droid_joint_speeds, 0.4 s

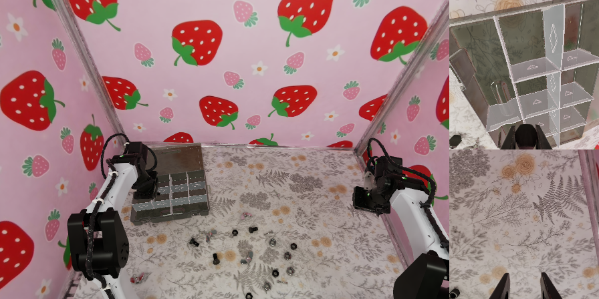R joints -13 94 81 -58 1 0, 357 -394 161, 32 -8 -95, -25 -97 0, 32. L joints 6 110 93 -62 5 -85, 404 333 119, 20 -7 -98, 98 2 20, 20. Camera -55 53 890, 67 2 -75, 3 -100 0

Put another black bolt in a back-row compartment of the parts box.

[0.00, 0.00, 0.00, 0.00, 0.00, 0.00, 0.67, 0.21, 0.95, 1.48, -0.55, -0.10, -0.05, 1.00]
